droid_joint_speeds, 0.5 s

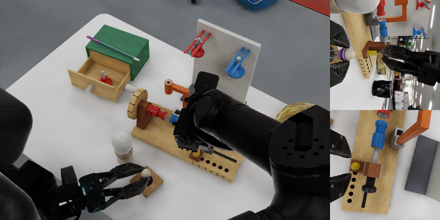R joints -101 -32 124 -98 -139 23 -43, 479 -89 95, 30 9 -95, 30 -95 0, 30. L joints -31 36 -105 -86 28 -38 54, 355 -14 51, 86 -50 -10, -50 -87 1, 24. Camera 18 -325 967, 47 34 -81, 59 -81 0

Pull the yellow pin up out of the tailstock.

[0.12, 0.10, 0.03, 0.19, 0.08, -0.03, 0.11, 0.68, 0.00, 0.00, 0.00, 0.00, 0.00, 0.00, 0.00, 0.56]
